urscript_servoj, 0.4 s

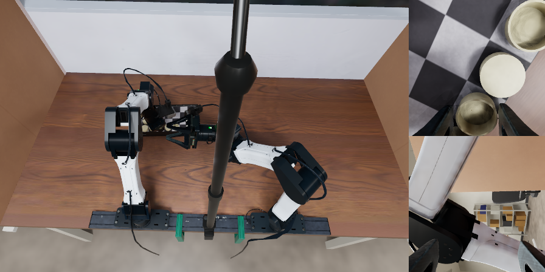R joints 44 94 48 57 -49 105, 221 139 318, -6 99 12, -11 12 -99, 58. L joints 4 119 82 -47 12 60, 406 236 59, 13 -18 -97, -85 -53 -2, 35. Camera -196 21 996, 51 1 -86, 3 -100 1
servoj([0.7738, 1.6347, 0.8368, 0.9914, -0.8523, 1.8318]) # right
rq_move(95) # right
servoj([0.0623, 2.0698, 1.4303, -0.8214, 0.2054, 1.0473]) # left
rq_move(157) # left

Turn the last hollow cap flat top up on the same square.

rq_move(94) # right
rq_move(195) # left
